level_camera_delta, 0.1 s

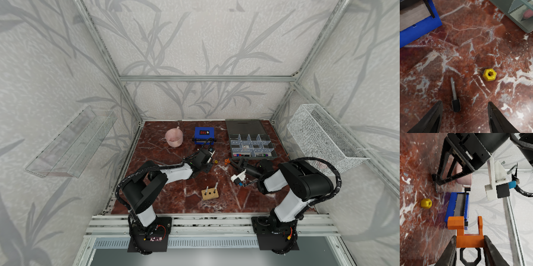R 178 692 347, -86 9 50, -8 -100 4, 29. L 44 754 376, 38 74 55, 80 4 -60, 53. Camera 798, -1 77 63, 100 1 0

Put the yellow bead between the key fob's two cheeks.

R500500500500500500471 L550477513500543496501
